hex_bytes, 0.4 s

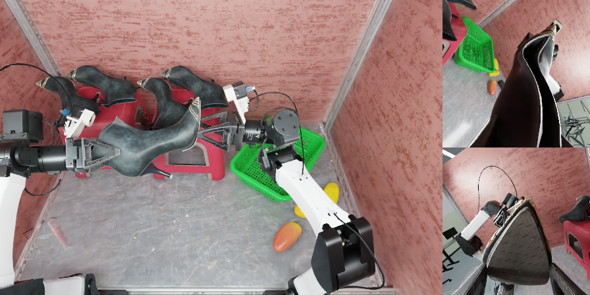R -41 444 419, -99 -14 -5, -11 40 91, 65. L -236 469 359, 95 19 25, 28 -86 -43, 46. Camera 891, 1 78 63, 100 -1 0

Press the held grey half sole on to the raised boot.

7F77F48088008008005C37F680880E800800800FC8
